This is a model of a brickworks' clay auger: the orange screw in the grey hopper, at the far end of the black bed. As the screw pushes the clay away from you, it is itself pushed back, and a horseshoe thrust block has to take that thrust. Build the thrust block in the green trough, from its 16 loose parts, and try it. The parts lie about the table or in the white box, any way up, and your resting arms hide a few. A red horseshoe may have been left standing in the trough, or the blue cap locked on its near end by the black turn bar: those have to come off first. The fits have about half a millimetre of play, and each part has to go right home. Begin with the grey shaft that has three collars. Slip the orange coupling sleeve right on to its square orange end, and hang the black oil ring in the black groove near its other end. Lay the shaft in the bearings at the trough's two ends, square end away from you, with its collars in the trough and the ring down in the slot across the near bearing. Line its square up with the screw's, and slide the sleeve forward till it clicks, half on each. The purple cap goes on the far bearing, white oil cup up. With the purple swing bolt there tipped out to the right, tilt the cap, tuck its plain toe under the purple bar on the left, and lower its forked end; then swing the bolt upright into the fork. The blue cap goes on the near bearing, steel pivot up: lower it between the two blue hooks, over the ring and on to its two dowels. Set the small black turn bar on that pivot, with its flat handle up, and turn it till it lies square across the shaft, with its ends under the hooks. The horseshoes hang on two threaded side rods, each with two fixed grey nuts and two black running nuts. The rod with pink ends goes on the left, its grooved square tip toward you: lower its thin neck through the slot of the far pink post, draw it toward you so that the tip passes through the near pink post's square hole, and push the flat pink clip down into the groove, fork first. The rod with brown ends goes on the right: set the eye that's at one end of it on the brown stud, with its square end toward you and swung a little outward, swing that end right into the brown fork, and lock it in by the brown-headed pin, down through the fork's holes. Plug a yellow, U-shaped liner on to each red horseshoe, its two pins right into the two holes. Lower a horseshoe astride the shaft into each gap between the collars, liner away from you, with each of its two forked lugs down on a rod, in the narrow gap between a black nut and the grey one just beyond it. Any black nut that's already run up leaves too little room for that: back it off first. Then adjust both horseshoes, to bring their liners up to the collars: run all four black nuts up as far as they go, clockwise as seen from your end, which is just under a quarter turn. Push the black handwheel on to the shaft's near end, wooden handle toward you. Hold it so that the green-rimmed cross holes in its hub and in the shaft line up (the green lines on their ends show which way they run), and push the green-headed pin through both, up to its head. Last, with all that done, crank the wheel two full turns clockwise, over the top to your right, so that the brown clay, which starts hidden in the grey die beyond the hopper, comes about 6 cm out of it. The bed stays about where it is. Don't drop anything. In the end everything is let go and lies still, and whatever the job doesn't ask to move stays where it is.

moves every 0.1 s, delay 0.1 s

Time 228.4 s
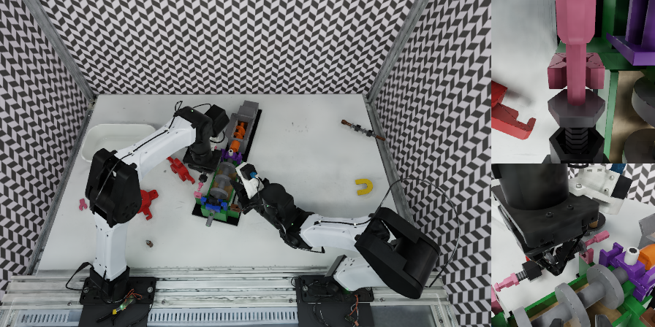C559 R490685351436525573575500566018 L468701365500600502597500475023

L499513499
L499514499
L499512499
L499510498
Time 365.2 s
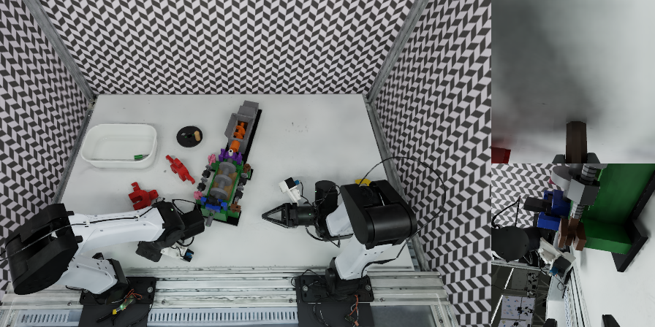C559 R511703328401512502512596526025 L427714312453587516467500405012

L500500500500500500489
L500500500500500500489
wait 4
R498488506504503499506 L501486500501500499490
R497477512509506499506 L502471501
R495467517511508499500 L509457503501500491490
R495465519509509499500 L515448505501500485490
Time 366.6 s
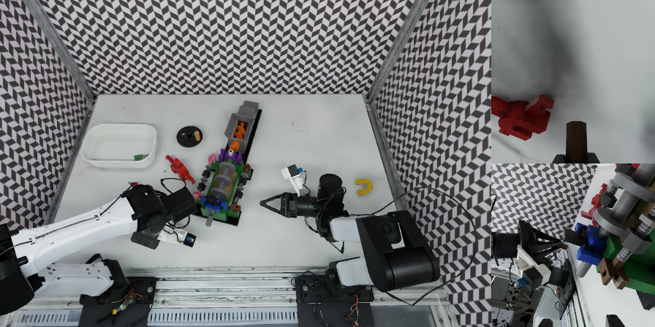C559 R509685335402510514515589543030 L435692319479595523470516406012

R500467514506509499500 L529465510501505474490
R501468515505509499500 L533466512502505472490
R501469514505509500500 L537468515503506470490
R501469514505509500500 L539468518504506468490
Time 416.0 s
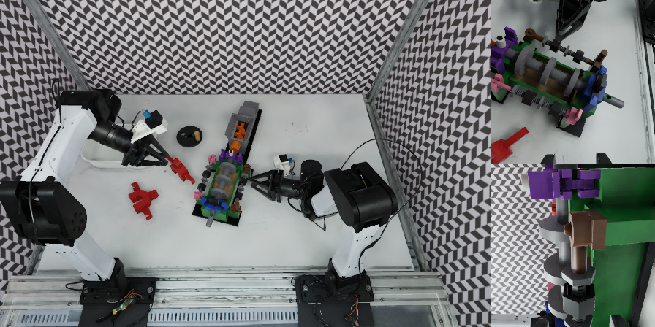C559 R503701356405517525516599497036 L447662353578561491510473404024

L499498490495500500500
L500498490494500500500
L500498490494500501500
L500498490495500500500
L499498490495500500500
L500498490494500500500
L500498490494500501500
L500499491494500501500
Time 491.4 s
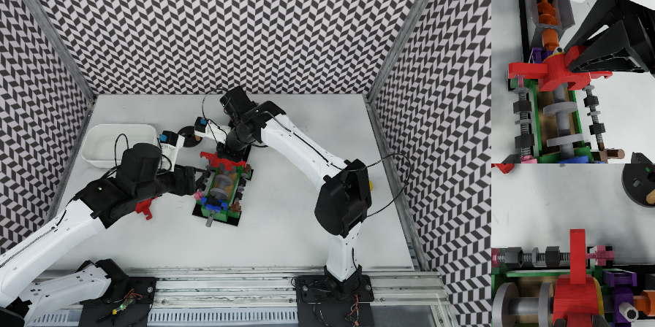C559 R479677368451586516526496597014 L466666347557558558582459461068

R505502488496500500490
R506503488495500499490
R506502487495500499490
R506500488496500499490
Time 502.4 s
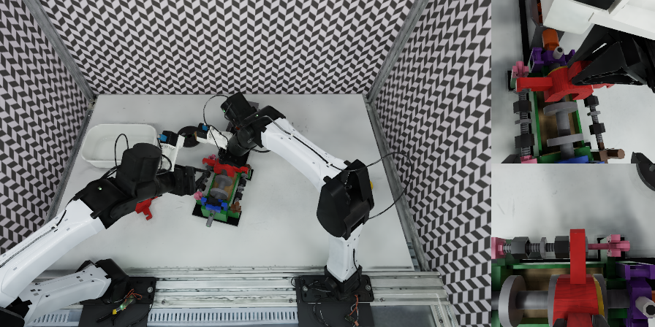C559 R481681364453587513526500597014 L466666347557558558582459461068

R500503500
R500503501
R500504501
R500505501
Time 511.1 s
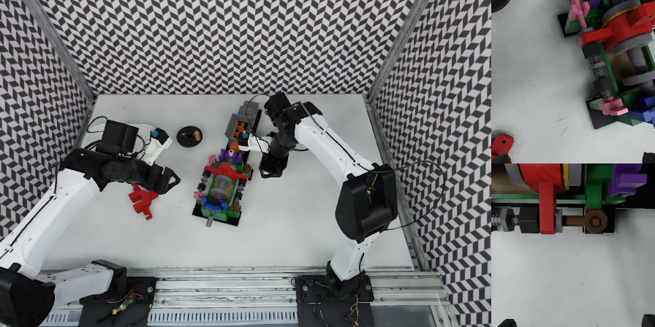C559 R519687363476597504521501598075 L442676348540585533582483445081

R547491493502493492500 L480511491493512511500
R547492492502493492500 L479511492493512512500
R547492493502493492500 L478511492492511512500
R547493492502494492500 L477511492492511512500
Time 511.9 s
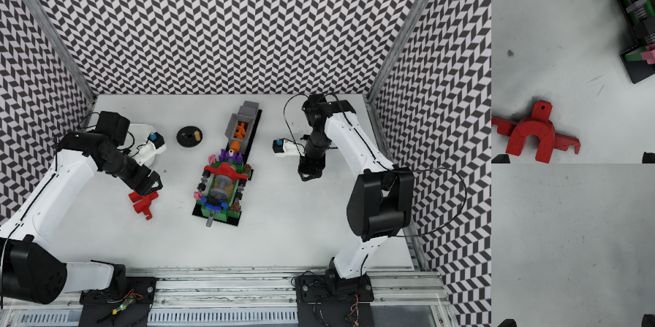C559 R549691362495600499515502599075 L430681348526595518573493432081

R546494495502493491500 L477512491491511511500
R546496496502494491500 L478512491491511511500
R547498498502494491500 L478512491491511511500
R546501497501494491500 L477515489491510511500
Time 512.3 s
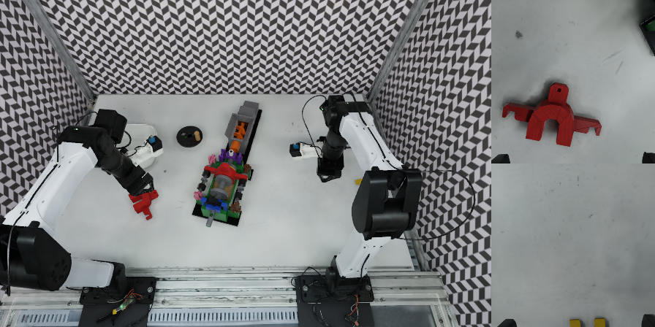C559 R564692361504600497512502599075 L423685348517598512567497426081

R546504498501493491500 L477517488490510511500
R545507499500493491500 L477518487489510511500
R532505500501494493500 L483515487490508509500
R532506501501495493500 L483517489491508509500
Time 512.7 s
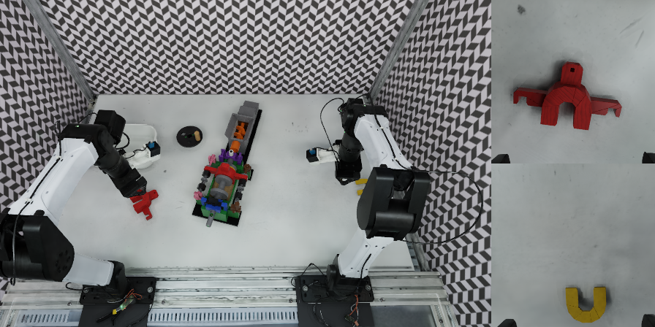C559 R577694361513599496508503600075 L418688348508599507561501421081

R531506501501495494500 L482518490492507508500
R534507501501496494500 L482520491492507508500
R532507501501496494500 L483520491492506507500
R522504501502496495500 L488516491493505505500
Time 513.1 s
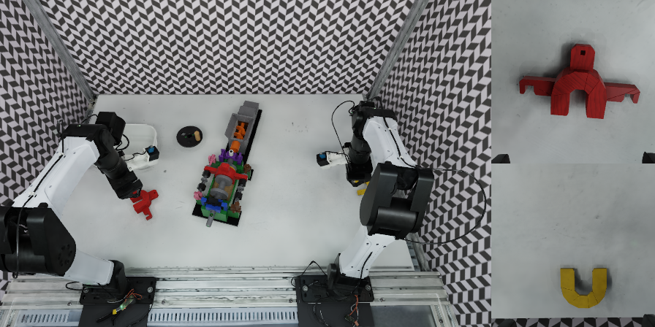C559 R586697360518598495506504600075 L413692349502600505556503417081

R516504502503496496500 L491515491494504504500
R514504502503497497500 L494514490494503503500
R514504502503498498500 L495515489493503502500
R513503502503498498500 L496514489493503501500
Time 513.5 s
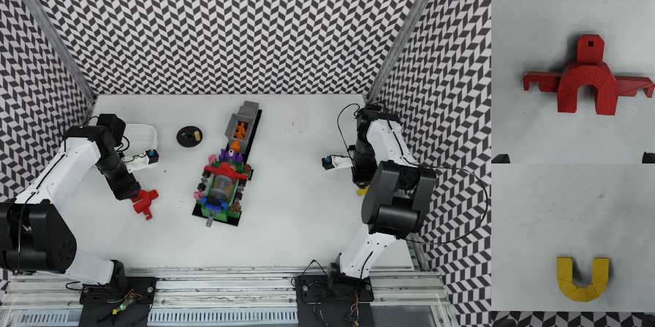C559 R590699361521598496504504600075 L412694349499600505554504416081

R512503502503498498500 L496514489493502501500
R510504501502499498500 L496514489494502501500
R510504501502499498500 L496514489494502501500
R510503501502499498500 L496513489494502501500
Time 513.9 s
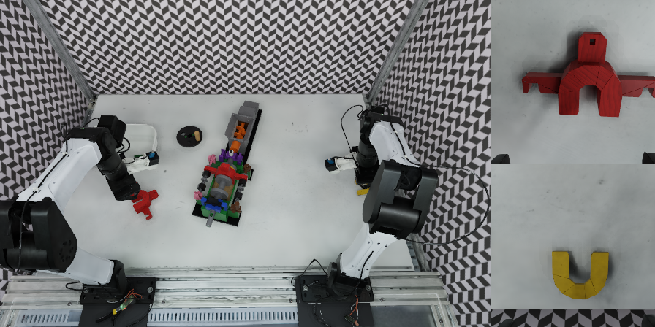C559 R592701361522597496503503600075 L411696349498600504552505415081

R508501501 L497511489494501501500
R506499501 L498509489493501500500
R504498500 L498509488493500500500
R503498500 L498508488493500500500
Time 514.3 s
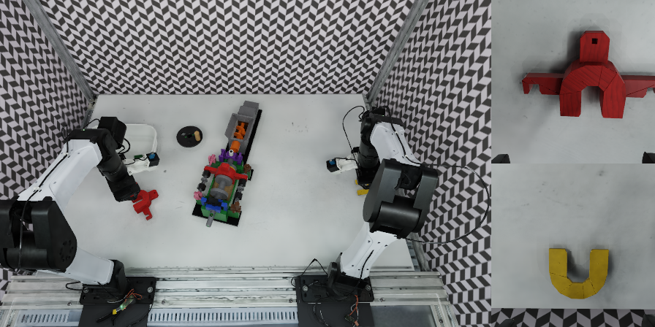C559 R593701361523597496503503600075 L411696349498600504552505415081

R503498499 L498508488494500500500
R503498499 L499507489494500500500
R501497500 L500505490495501500500
R500495501 L500502494497500500500
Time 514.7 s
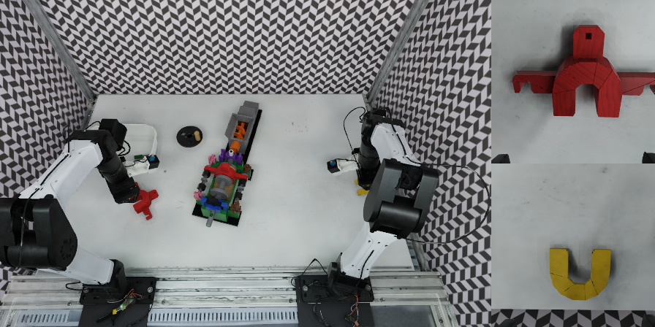C559 R594702361523597496503503600075 L410698347498600501552502414081

R500495501 L500500496
R500495501 L500500498
R500496501
R500497500
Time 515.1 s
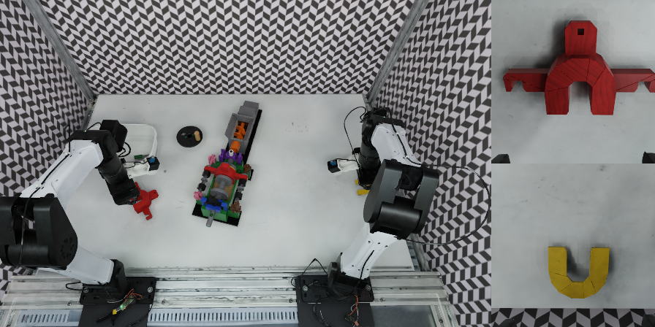C559 R594702361523597498502502600075 L410698346498600499552500414081

hold
hold
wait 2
R502513500 L500511499
R503525499 L500522499500501499500
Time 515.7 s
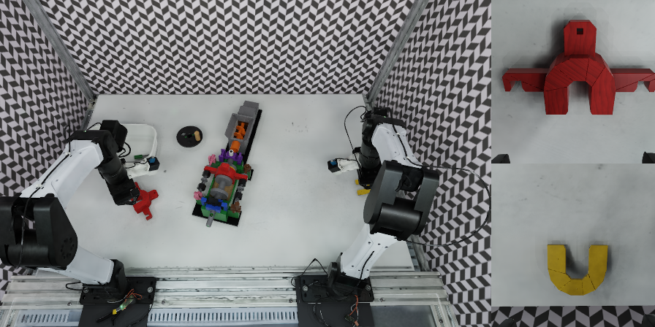C559 R594703361523597498502502600075 L410700345498600497552499414081

R503524499 L500520500
R504525502501501501500 L500520506
R505524506 L501520509504501499500
R505527504 L501522508503501499500
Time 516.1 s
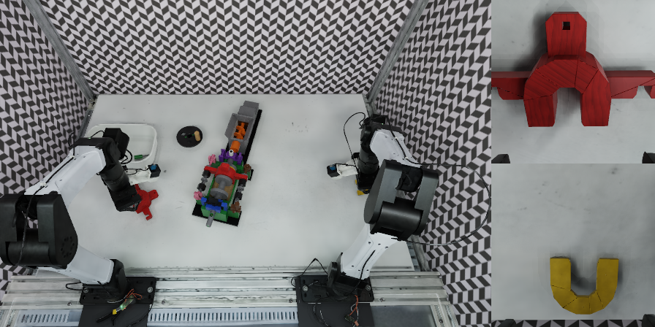C559 R596708360524597499503500600075 L410707343498600496552497414081

R503523503 L502516508503501499500
R502522503 L502512510504501499500
R502520503 L502510509504501499500
R501521502 L501511507503501499500
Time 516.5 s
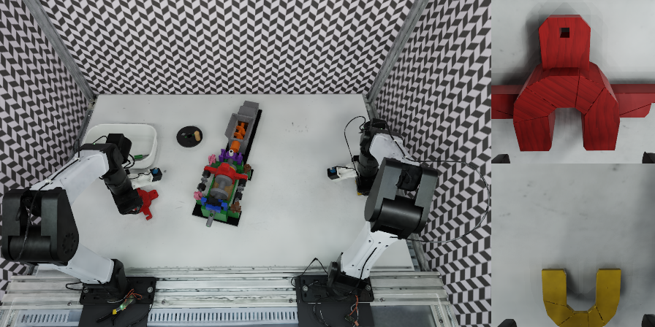C559 R597712361524597500503499600075 L410711344498600497552498414081

R501521500 L501512506
R500517500 L501508507
R501516500499500502500 L502508507
R501516501 L502508507
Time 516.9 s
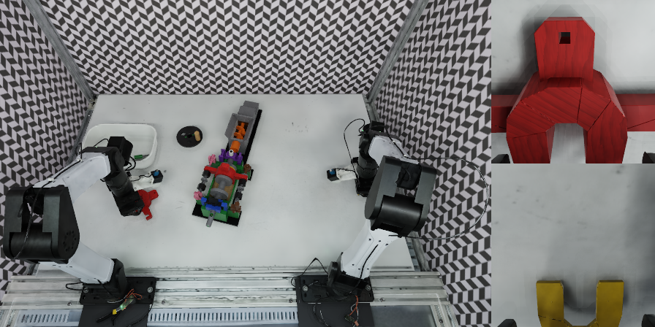C559 R597714361524597501503498600075 L410714344498600497551499414081

R501517500 L502510505
R499515500 L502507505
R498514500 L502504505
R498512499 L502502506
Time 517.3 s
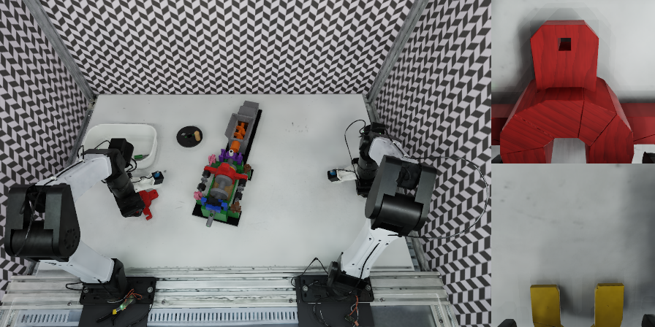C559 R598715361525597501503498600075 L410715344498600497551499414081

R498512499 L502502505
R497512498498500502500 L502501505
R497512498498500502500 L502501504
R497510498 L502501503
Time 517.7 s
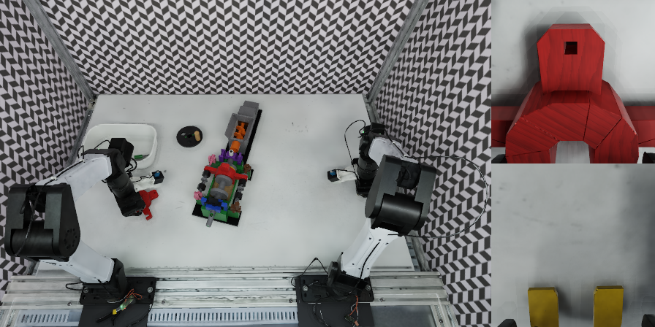C559 R598717361524597500503499600075 L410716344498600498551499414081

R498506500 L502501503
R499502501 L502500502
hold
hold
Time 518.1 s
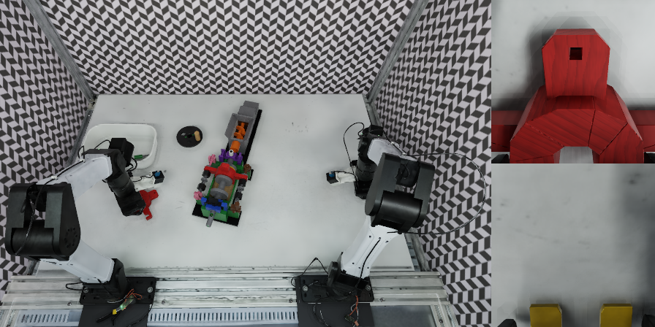C559 R597719361523597500503499600075 L410716345498600499551500414081

hold
hold
R500499500499500500460 L500500500500500500460
R500499500499500500460 L500500500500500500460
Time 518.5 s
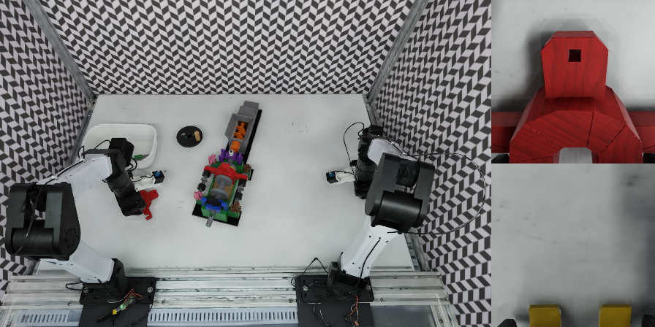C559 R597719361523597500503499600057 L410716345499600499551499414063

R500499500500500500460 L500500500500500500460
R500499500500500500460 L500500500500500500460
R500499500500500500460 L499500500500500500460
hold
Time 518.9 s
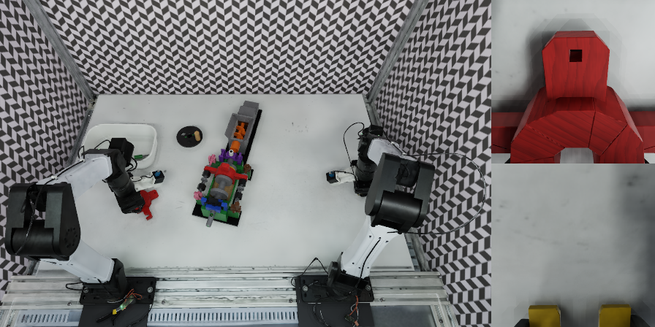C559 R597719361523597500503500600057 L410716345499600498551499414064

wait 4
R500482501501500499490 L500486501502500500490
R501465502502500499490 L500472502
R490459509506504503490 L506463503505502498490
R480458515510508506490 L512457505508503495490
R470465517513514510490 L519461503512506492490
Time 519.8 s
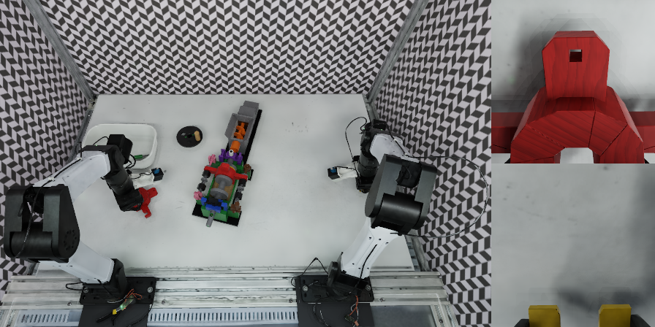C559 R596709364520598503508495600057 L411708346501600503550502413064

R464472517513517513490 L523466501514509491490
R460475519513519515490 L526468502516511490490
R460473521514521516490 L526470502516511490490
R460472523514522517490 L527472504517511489490
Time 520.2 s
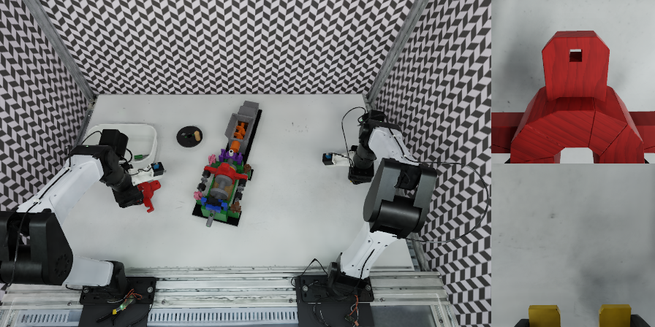C559 R587705368510599509523489597057 L417700346509598515543510410064

R459471522514522518490 L527473506518511489490
R458471522512522519490 L527474507519511489490
R457470521512521520490 L528473508520511489490
R457469522511521521490 L528473509520512488490
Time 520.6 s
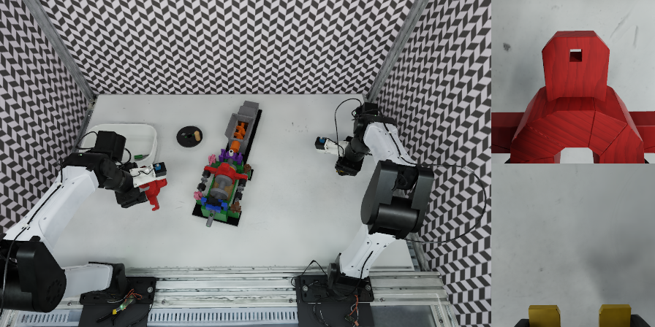C559 R576700374496599517544486589057 L424694347520594527535519408064

R456468522511521522490 L529473510520512488490
R456466522510520523490 L529473511521512488490
R455465522510520523490 L529472511522512488490
R455463521508519524490 L529471511522511487490
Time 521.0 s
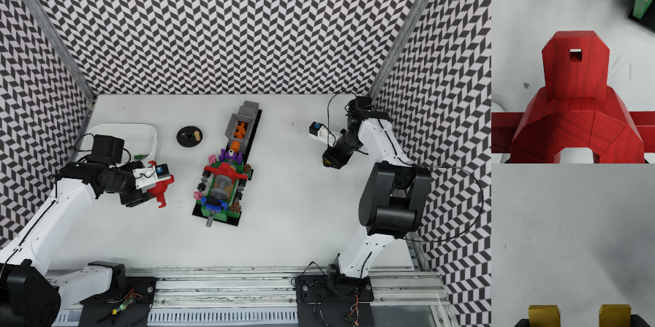C559 R563695378480595523564495577057 L432688347534585540527532409064

R454462519507519525490 L529470512523511487490
R454461517505518526490 L530470512523512487490
R454461514504517526490 L530469512524512487490
R454459513502516526490 L530468512524512487490
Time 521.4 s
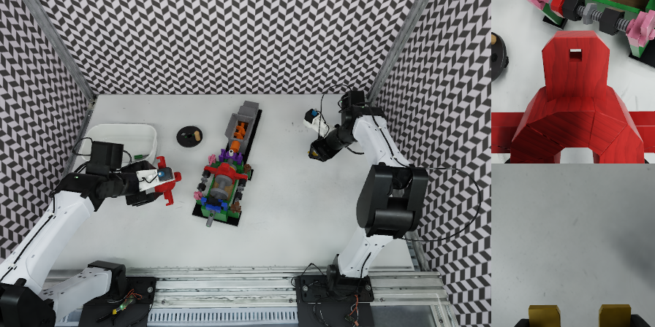C559 R551690381464590526576512564057 L439684349547574548522543412064

R454457512502515527490 L530466512525512486490
R455455510500514527490 L530465512524511486490
R455456507498513527490 L530463512525511485490
R455454504497512527490 L530462511525511485490
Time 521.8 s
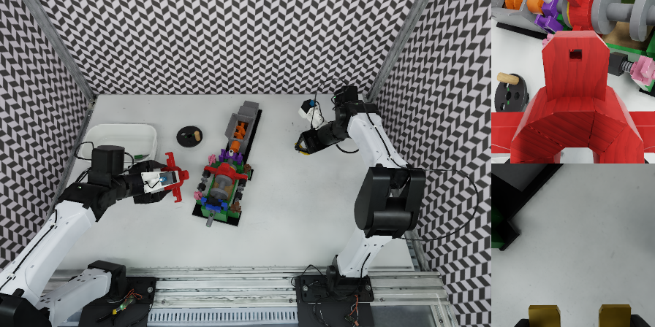C559 R541683382451583527580530552057 L445681350557563553518553417064

R454454501495511527490 L529460511525511485490
R455453498494510527490 L529463511524511485490
R455450497493509527490 L529465512523511485490
R456448494492508526490 L529466510523511485490
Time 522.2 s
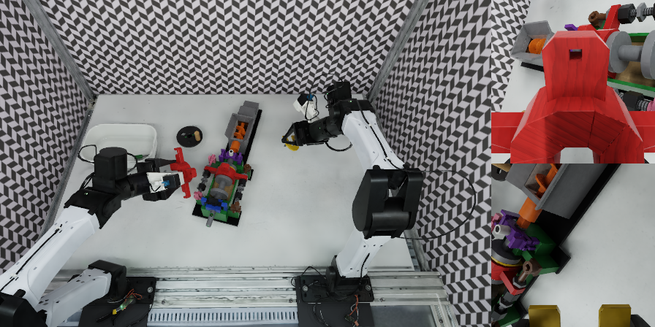C559 R528676380435572523575556536057 L453676352570545555516565426064

R457447492491507526490 L529464510523511485490
R458447489490505526490 L529460508524512485490
R459447486489504525490 L528457508525512484490
R459447484487503524490 L527456506526511484490
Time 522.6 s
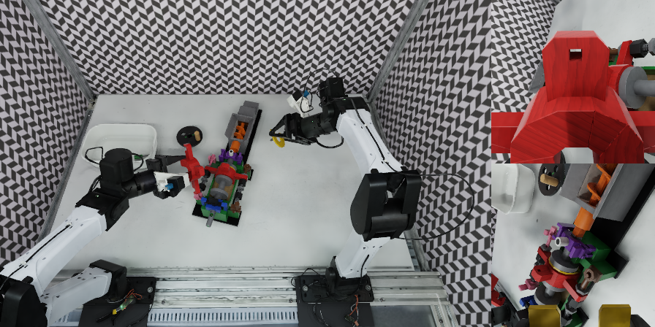C559 R519668377424562518565573521057 L460673354579532553515573434064

R459446481487502524490 L527456504526511484490
R460445478486501523490 L526455503526511484490
R461445476485500522490 L525453503526511484490
R472455483491499517490 L517459501521508487490
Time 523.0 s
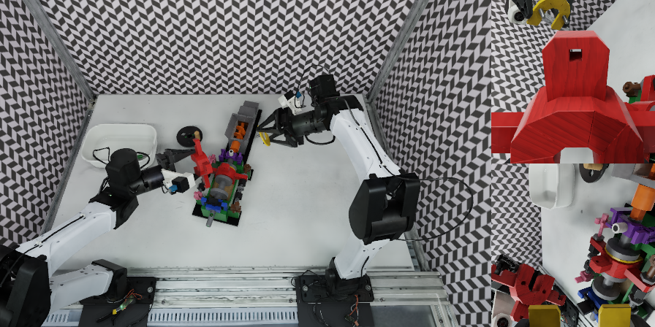C559 R508659371414550509551586502057 L468668356586514548517582445064

R473455482491498516490 L517456500522508487490
R471454479489497517490 L519452500524508486490
R468453475488496517490 L521454500523509486490
R469454474490495516490 L518455500522508486490
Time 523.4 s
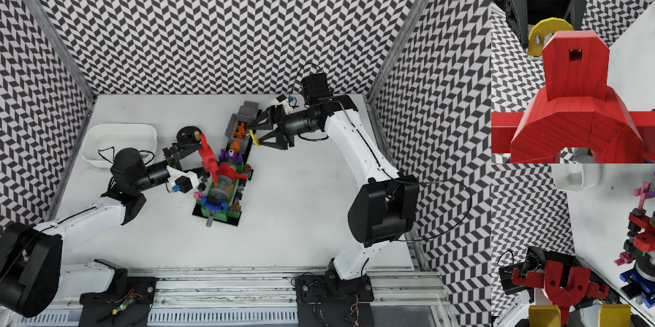C559 R499652365408540499539590484057 L474664357591500541520587455064

R476459477492496514490 L514452499522507486490
R483466483495497511490 L510455498519505488490
R486478490499498508490 L507460498517504489490
R487487494502498505490 L505465499515502490490
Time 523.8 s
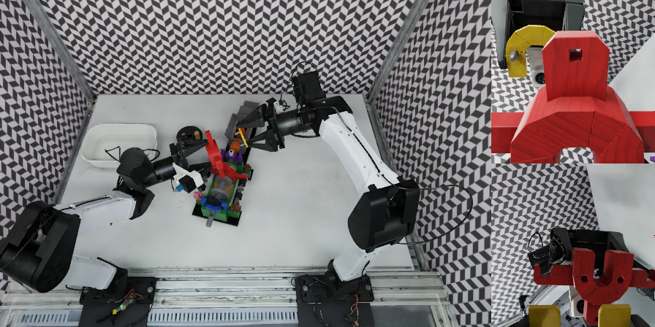C559 R494647361406533495534591474057 L477658358593489535524591465064

R488492496504499504490 L505469501513501491490
R488493497505499504490 L504472501511501492490
R489494498506499503490 L504472501511501492490
R490493499507500503490 L503473501510501492490
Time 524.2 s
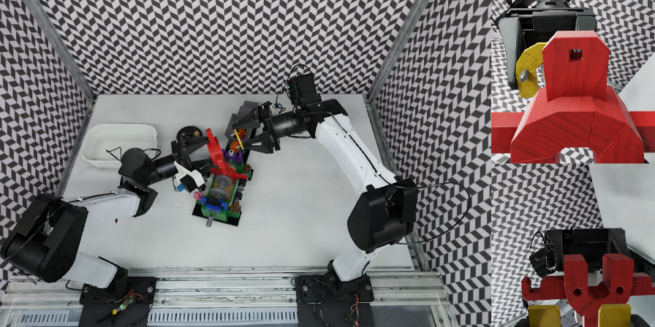C559 R492649360406532493533590472057 L479656359593484533526592470064

R490493500507500502490 L503475501510500493490
R492494500507500502490 L503475500509500493490
R494492500508500502490 L502476499508500494490
R495492500508500502490 L501477499507500494490
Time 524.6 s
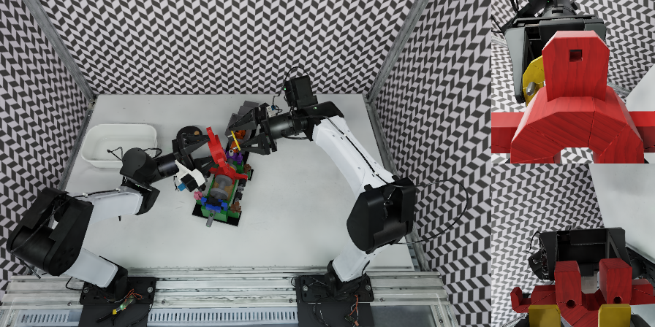C559 R490649361406532493533590471057 L479655359593482531527592472064

R496491500507500502490 L500479500506500495490
R496490500507500502490 L500480500505500495490
R496490499507500502490 L500481500505499495490
R496490499508500502490 L500484500504499496490
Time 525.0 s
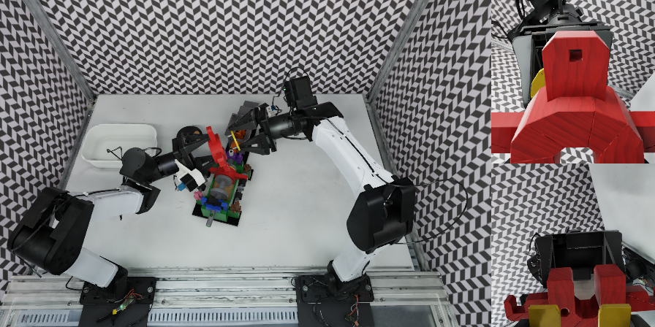C559 R490650361406532494533590471057 L480653359593479530529592475064

R497491499507500502490 L500490500503499497490
R498491499506500501490 L499494502
R499494500504500501490 L499497502
R500498501 L499499502
